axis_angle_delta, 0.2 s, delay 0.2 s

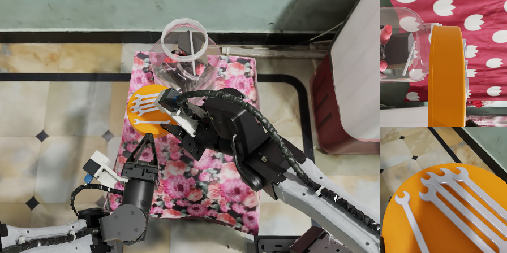R 257 12 277, 40 75 -52, 88 -47 -1, 26. L 222 54 256, 99 -14 -4, 3 -3 100, 19. Camera 32 -37 919, 32 1 -95, 0 -100 -1

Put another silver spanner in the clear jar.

right position: -0.1 0.0 0.3; rotation: -0.54 0.84 -0.05 0.7; gripper: 0.0
left position: 0.0 0.0 0.0; rotation: 0.99 0.01 -0.16 0.1; gripper: 0.0
